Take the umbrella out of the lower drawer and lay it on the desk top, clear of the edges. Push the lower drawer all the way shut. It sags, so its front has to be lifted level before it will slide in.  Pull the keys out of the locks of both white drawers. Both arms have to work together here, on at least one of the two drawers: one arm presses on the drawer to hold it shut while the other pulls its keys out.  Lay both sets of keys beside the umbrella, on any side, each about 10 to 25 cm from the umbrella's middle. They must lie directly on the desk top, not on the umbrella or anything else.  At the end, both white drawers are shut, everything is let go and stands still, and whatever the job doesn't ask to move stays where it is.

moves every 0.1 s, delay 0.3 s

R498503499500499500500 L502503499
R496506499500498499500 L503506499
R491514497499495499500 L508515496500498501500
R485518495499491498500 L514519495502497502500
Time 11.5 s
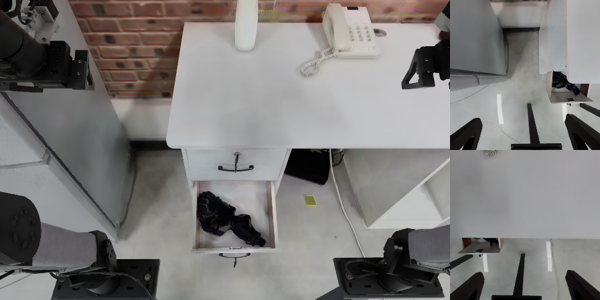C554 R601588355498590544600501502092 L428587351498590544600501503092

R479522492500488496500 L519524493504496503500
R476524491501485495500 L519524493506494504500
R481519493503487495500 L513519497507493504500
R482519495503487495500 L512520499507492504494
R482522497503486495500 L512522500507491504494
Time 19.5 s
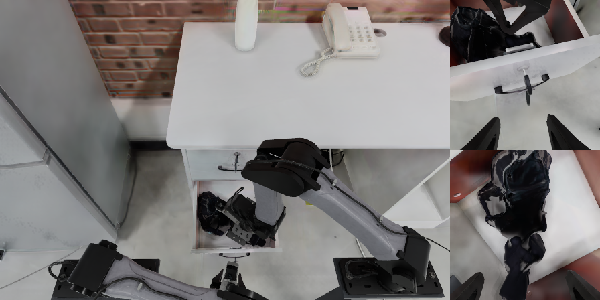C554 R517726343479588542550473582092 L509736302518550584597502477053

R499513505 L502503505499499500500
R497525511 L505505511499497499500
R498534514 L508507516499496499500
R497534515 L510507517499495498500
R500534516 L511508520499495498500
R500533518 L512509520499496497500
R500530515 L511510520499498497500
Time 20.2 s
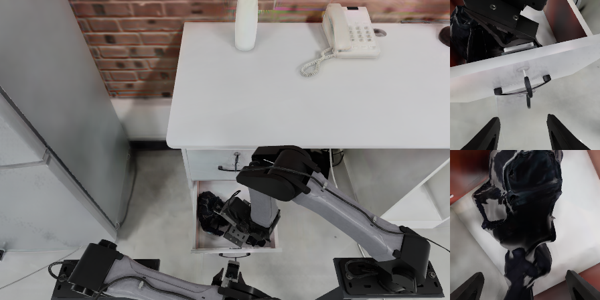C554 R515734345479588542550473582092 L509738305516550585598504479053

R502525510498498499500 L510509519499499497500
R504517505497497499500 L510506514499500497500
R504512503497497499500 L512504510499500496500
R505507501497498499500 L513502506499500495500
R505505500497498499500 L511501504499500495500
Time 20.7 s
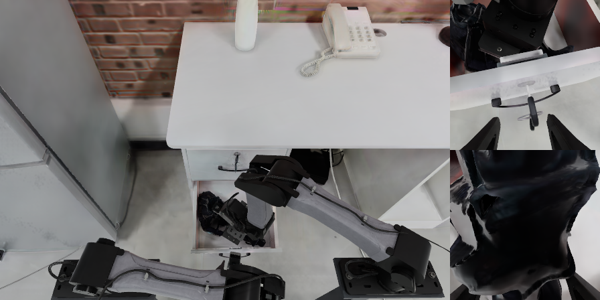C554 R514746351479587544551471581092 L510741311511551585599505484053

R505504499497498499492 L508500504499500495492
R504504499497498499492 L507500504499499495492
R505504499497498499484 L506500504499499496484
R505503500497498498484 L505500504499499496484
R506502501498499498484 L504500504499499497484
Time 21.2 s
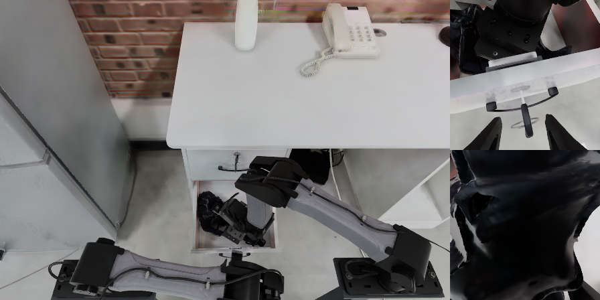C554 R513748351478587544551472581087 L511742312513551585598505483047

R507502502499500498484 L503500502500500497484
R506502501499500498484 L502500500500500498484
R506502501499500497484 L501500500500500499486
R506502501500500497492 L501500500500500499487
R506501501500500497492 L501500500500500499492
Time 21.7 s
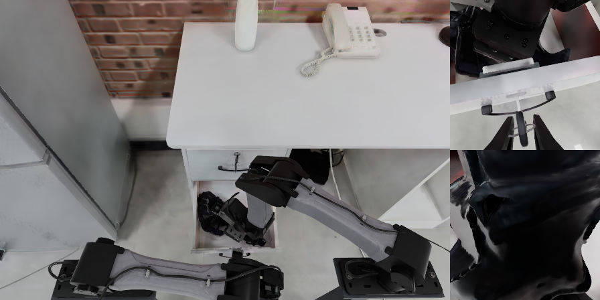C554 R513749351476588541550475583069 L513742313513551585599503483022

R506501502500500497492 L501500500500500499492
R506500501 L500501497500500499492
R506498500 L500502495
R506493499 L498504489
R506489497 L497506485
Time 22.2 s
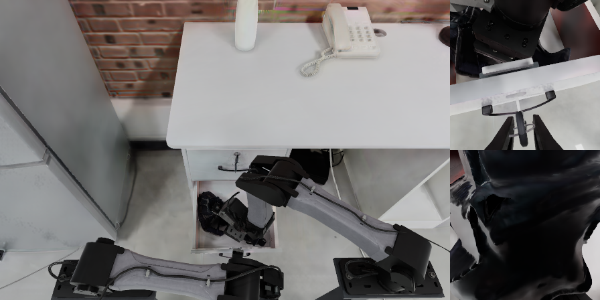C554 R513749351476588541549475583069 L513742313513551585598503483022

R506479494 L496508479
R504469492 L495509474
R501458491 L495504470496500500490
R491448492502502502490 L495497470496500501490
R488442490502502503490 L492481480497498502490
R489441489503502503490 L493467484498497502490
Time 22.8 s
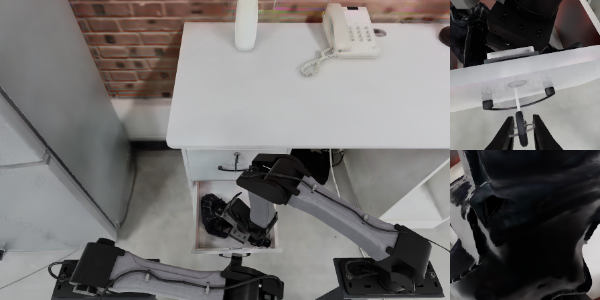C554 R517746348480590539547474584069 L513743310514548587599501483022

R488449490503502502490 L500465487498497501490
R488459493503502502490 L506470488498498500490
R490469496503503502490 L507480490
R490472497504503503490 L500485492498499502490
R489472498504503503490 L498487493498499503490
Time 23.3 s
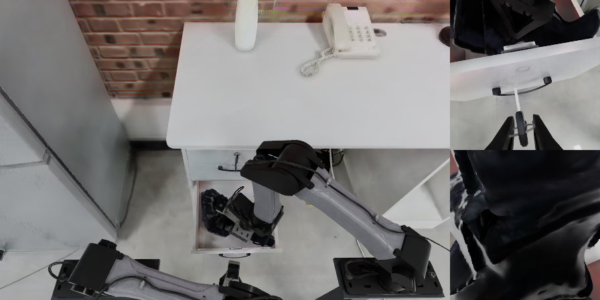C554 R518730344480590538547475585069 L511737304515549586599500483022

R487472499504503504490 L500487492498499502490
R485471500504503504490 L504487491
R482469501505502506490 L505487491
R480470501505502507490 L505488492
R479472502505502507490 L504489492
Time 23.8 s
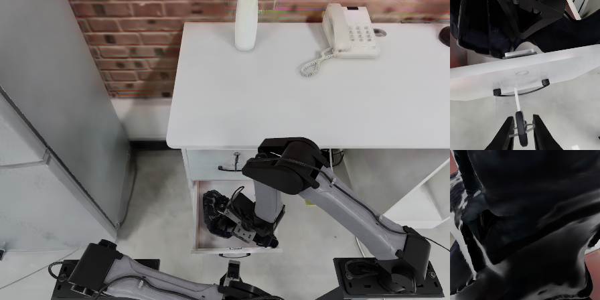C554 R520728342483592537546474585069 L510736304514549586599500484022

R478474503505502507490 L504489493
R478475503505502507490 L503489493
R478476503505502508490 L503490494
R478476503505502508490 L500494496
R479478504505502508490 L496498499
